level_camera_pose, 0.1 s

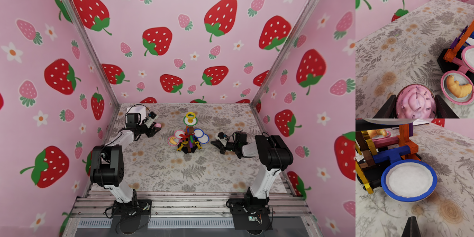R 229 854 482, -83 38 42, 44 -2 90, 0. L -138 746 541, 67 52 53, 63 -1 -78, 51. Camera 886, -1 78 63, 100 1 0
R557713370417538542544498590000 L466686385567552553563499422051

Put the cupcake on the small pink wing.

R557713370417538541544498590000 L475681380577550540547498412047
